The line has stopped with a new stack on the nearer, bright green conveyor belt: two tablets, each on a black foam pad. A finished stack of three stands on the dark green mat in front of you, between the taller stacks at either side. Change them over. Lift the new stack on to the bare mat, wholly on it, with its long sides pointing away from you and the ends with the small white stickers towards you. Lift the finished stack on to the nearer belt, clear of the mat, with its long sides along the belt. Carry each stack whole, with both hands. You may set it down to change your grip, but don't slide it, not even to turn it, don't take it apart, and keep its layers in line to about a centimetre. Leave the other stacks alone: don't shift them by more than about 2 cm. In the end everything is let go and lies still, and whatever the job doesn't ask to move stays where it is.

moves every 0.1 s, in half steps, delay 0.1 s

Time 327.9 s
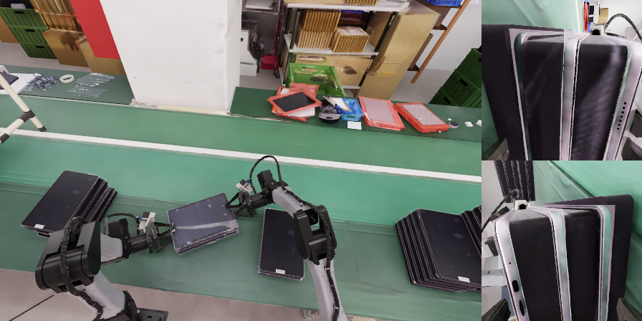C549 R499708361408537484534593515090 L443708337587520546521402503092

R493474495497500508500
R493468495497500508500
R496468497497500508500
R498468496497500508500
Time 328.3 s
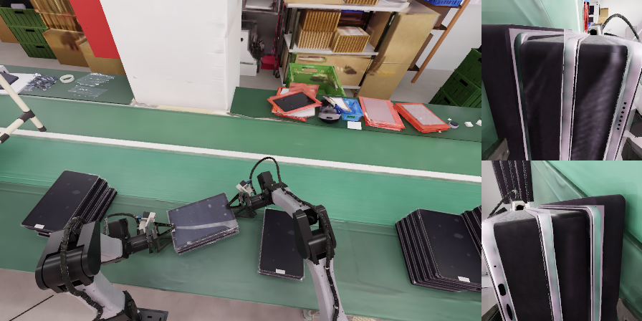C549 R499709361408536484534593515090 L443708337587520546521402503092

R498468496499500508500
R497468494499498506500
R497468494497498506500
R497468494499498506500
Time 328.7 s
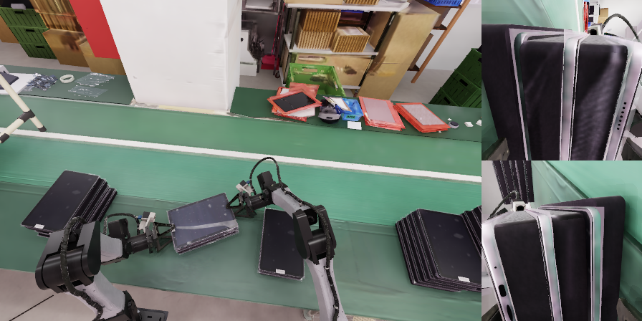C549 R499709361408536484534593515090 L443708337587520546521402503092

R497468494499498506500
R498470496501498506500
R498470498501498506500
R498472500
